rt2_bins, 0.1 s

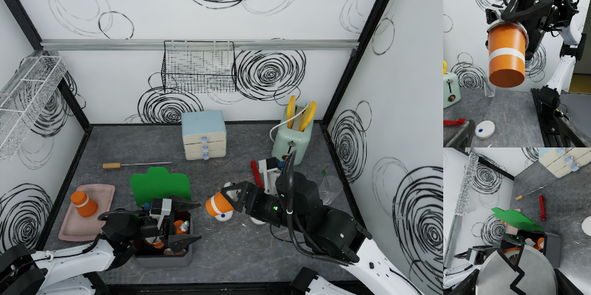R 173 -95 332, 53 72 -44, 14 -59 -80, 74. L 152 9 246, 5 -98 17, -100 -5 5, 89. Camera -132 -48 895, 63 -2 -77, -2 -100 1

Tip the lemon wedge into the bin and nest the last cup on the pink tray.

0 128 128 128 128 128 128 86 128 128 128 128 128 128 1
